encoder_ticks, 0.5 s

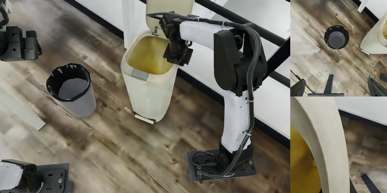R joints 17 124 90 -51 15 44, 420 -222 381, 15 -20 -97, -47 -88 11, 21. L joints -17 78 100 -85 -7 -15, 273 250 674, 47 -1 -88, 0 -100 1, 92. Camera -73 -14 1080, 44 -7 -89, -9 -100 3
2243,3458,3075,1462,2213,2548,21,1858,2934,3181,1081,1974,1877,92

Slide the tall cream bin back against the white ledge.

2178,3543,3256,1428,2235,2659,0,1858,2934,3181,1081,1974,1877,92
